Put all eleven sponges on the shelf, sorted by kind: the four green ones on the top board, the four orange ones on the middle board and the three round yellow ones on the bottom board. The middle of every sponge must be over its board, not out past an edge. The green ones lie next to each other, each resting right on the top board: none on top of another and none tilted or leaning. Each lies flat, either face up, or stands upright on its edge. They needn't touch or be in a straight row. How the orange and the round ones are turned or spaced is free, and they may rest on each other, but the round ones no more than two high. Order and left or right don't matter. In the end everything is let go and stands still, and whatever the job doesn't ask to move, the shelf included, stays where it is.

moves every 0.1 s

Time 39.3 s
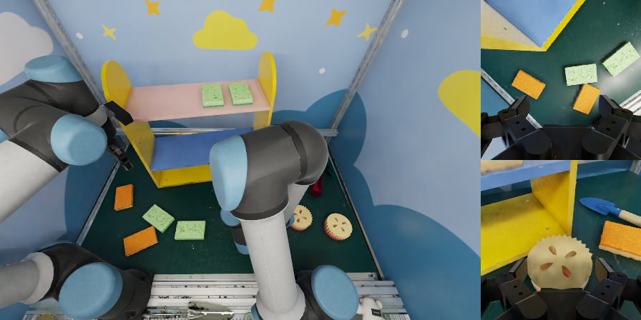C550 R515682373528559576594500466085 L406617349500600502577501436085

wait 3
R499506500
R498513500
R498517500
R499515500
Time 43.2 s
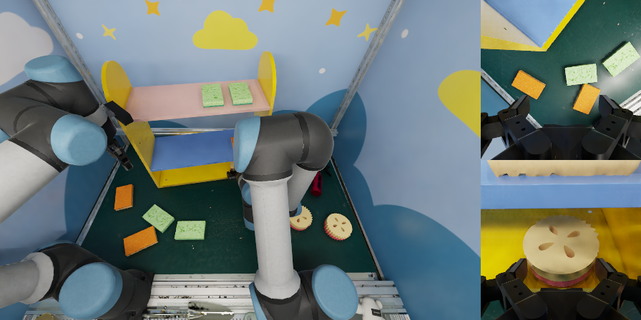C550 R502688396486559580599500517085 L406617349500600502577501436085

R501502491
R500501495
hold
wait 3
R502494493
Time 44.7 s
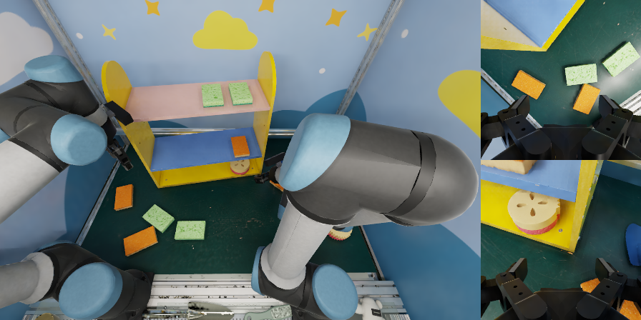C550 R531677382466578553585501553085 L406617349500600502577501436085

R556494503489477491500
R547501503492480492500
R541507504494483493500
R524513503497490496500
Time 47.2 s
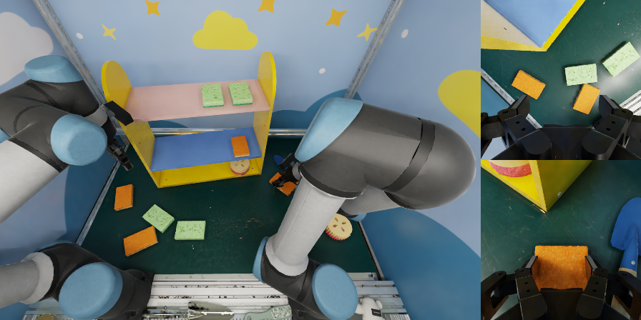C550 R547693385463587534568500573056 L406617349500600502577501436085

hold
hold
R499491500
R498482499
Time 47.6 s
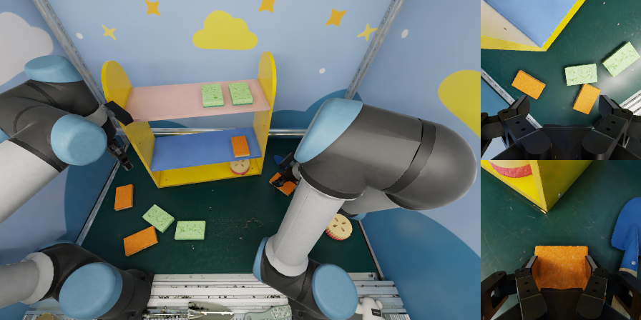C550 R547692384463587533568501573056 L406617349500600502577501436085

R485464495503503502490
R474453491504506503490
R454449485507511506490
R443453481508513507490
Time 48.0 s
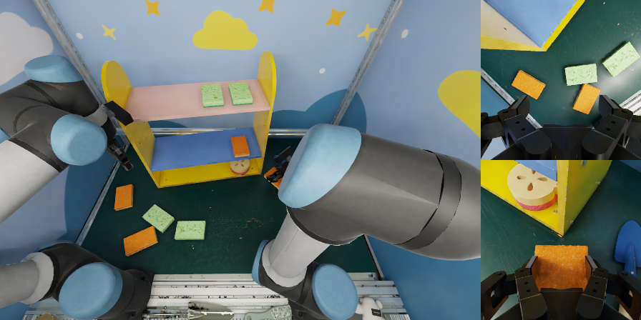C550 R536676381463583542574500567056 L406617349500600502577501436085

R432458478510515508490
R431460480510516507490
R428464483510517507490
R428466487510517507490
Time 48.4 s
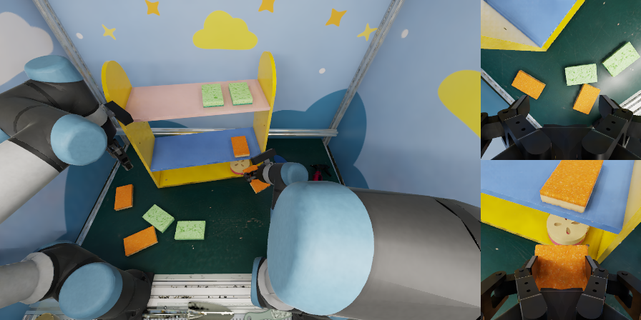C550 R510662374466573559586500550056 L406617349500600502577501436085

R429470497510517505490
R431473507509518504490
R439479527506516503490
R448483541504515502490
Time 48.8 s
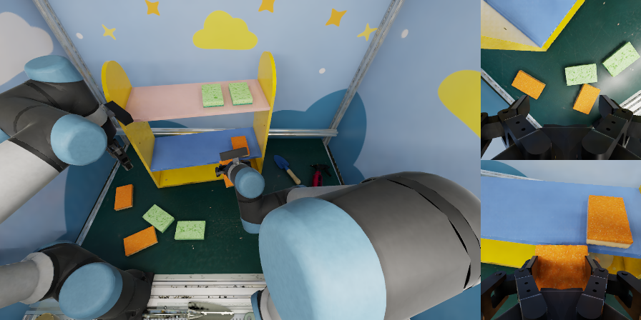C550 R487653379477565572595500531056 L406617349500600502577501436085

R463485555500511500490
R471484559497509499490
R482486557495506499490
R486490551495505499490
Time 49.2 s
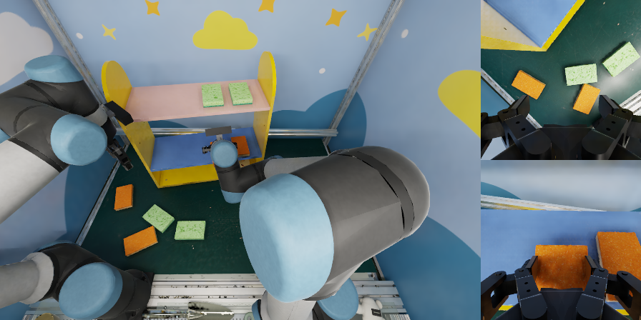C550 R477648399485568572598500520056 L406617349500600502577501436085

R491498539496503499490
R493503533497502500490
R496508519
R498509512
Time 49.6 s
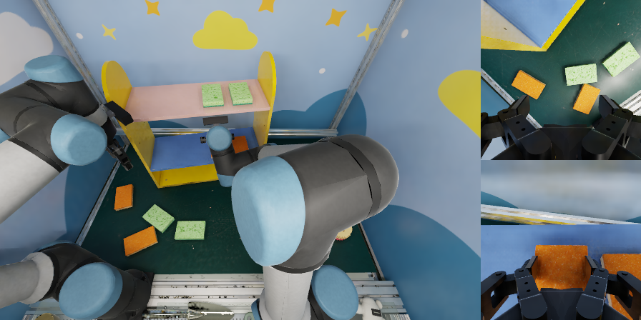C550 R474649409487570570598500518056 L406617349500600502577501436085

R500506503499501500529
R500503502499501500529
R500501501500500500529
R500499501501500500522
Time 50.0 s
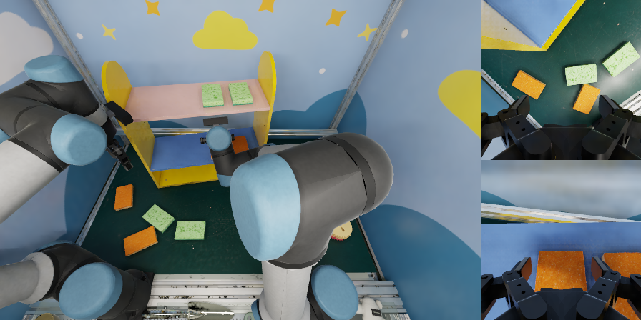C550 R474650410488571570599500517080 L406617349500600502577501436085

R500499501500500500510
hold
hold
hold
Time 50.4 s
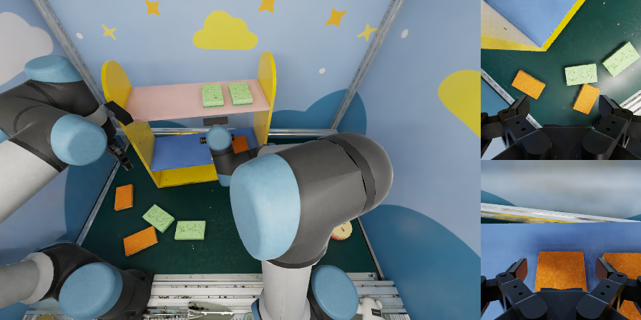C550 R474650410488571569599500517085 L406617349500600502577501436085

hold
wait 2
R502496494
R504492487501500500500
R515492468505503501500
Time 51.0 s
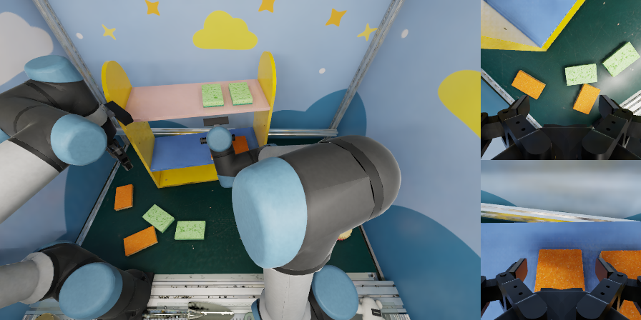C550 R476649407488570570599500517085 L406617349500600502577501436085

R524495454509506501500
R536504442513511501500
R541510441514513501500
R549515441513517501500
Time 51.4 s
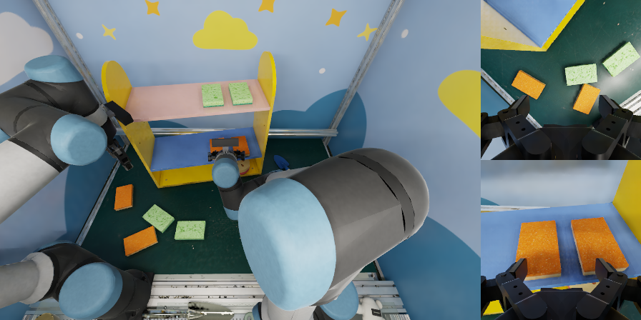C550 R488650387497558581600500503085 L406617349500600502577501436085

R552514442510518500500
R556515447506522499500
R559516449503524499500
R562519454501528500500
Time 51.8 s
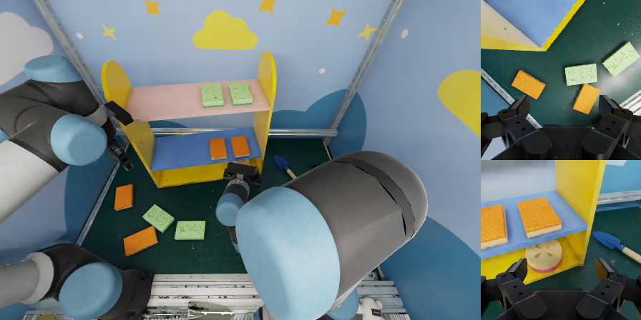C550 R509655368521551583597500475085 L406617349500600502577501436085

R563520455499529500500
R564523458498531501500
R564524458497531502500
R564526460497533503500
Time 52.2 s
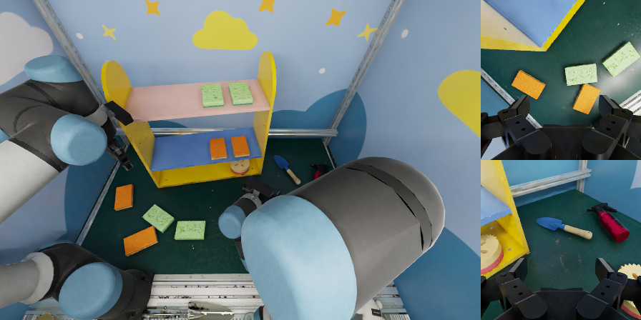C550 R532663353550554568580500440085 L406617349500600502577501436085

R563527460497534503500
R560529460497535503500
R555531460498534502500
R543531467499528502500
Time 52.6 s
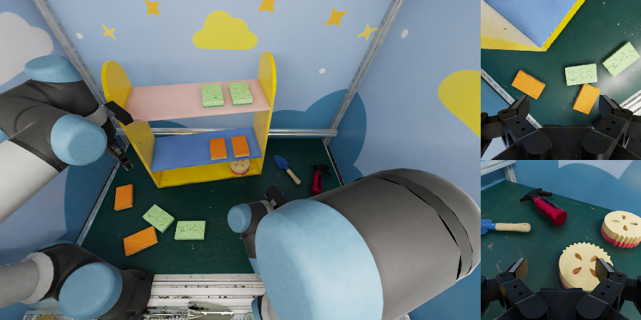C550 R553674339571558539548500412085 L406617349500600502577501436085

R533530475499521501500
R518524486499511501500
R509518492499506500500
R502509497
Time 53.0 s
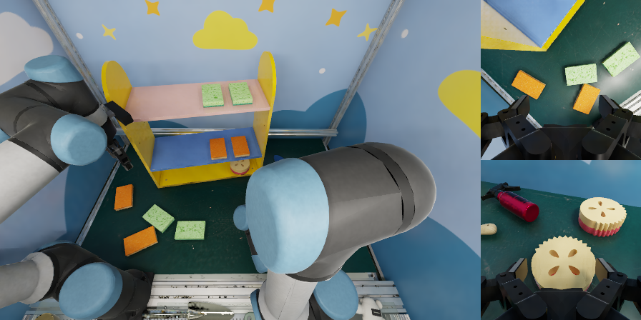C550 R559681334576559528534500406085 L406617349500600502577501436085

R501504497
hold
hold
hold
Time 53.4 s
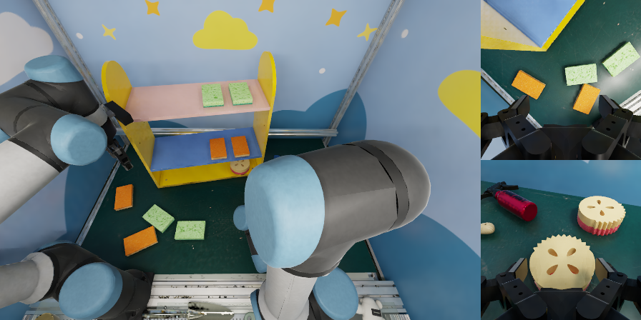C550 R559682334576559527534500406085 L406617349500600502577501436085

hold
R500508499
R500514499
R500517499
R500515499
